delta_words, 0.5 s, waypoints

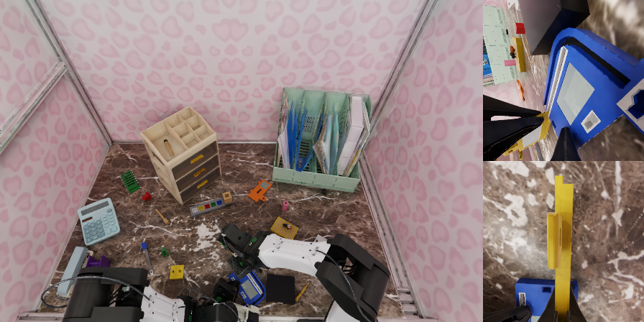R -7 878 292, -17 97 19, 80 2 60, 8. L -26 891 231, 48 56 67, -28 83 -48, 0. Camera 912, -1 77 63, 100 1 0

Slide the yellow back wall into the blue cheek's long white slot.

R right 10 up 5 near 20 tipaway 0 close 8 L left 22 down 22 tipnear 1 tipleft 7
